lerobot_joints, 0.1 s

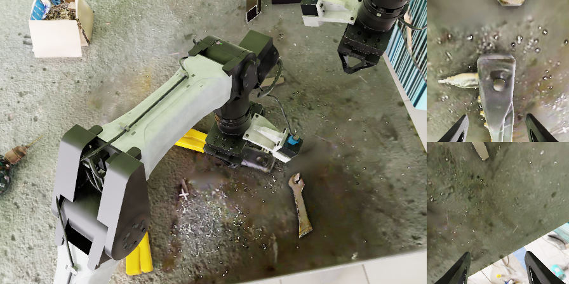R joints 6 125 114 -73 -7 -49, 444 -241 121, 9 14 -99, 82 -57 0, 63. L joints -42 142 124 -73 0 82, 352 -8 34, -2 1 -100, -82 57 2, 67. Camera 3 -3 718, 48 5 -88, -15 -98 -14
{"right_j1.pos": 6.3, "right_j2.pos": 125.1, "right_j3.pos": 113.7, "right_j4.pos": -72.8, "right_j5.pos": -7.1, "right_j6.pos": -49.2, "right_grip.pos": 67, "left_j1.pos": -42.0, "left_j2.pos": 142.2, "left_j3.pos": 124.2, "left_j4.pos": -73.3, "left_j5.pos": 0.1, "left_j6.pos": 82.4, "left_grip.pos": 70}

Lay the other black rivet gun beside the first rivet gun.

{"right_j1.pos": 6.3, "right_j2.pos": 125.1, "right_j3.pos": 113.7, "right_j4.pos": -72.8, "right_j5.pos": -7.1, "right_j6.pos": -49.2, "right_grip.pos": 67, "left_j1.pos": -42.2, "left_j2.pos": 141.6, "left_j3.pos": 122.3, "left_j4.pos": -71.0, "left_j5.pos": -0.1, "left_j6.pos": 82.2, "left_grip.pos": 71}
